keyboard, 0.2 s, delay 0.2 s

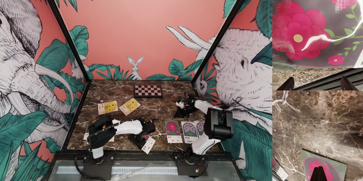R 327 825 413, -48 88 4, 88 48 -3, 0. L 2 852 211, -15 98 -15, 77 2 -64, 69. Camera 883, 1 77 64, 100 -1 0

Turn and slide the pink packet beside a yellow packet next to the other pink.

L> r1 x1
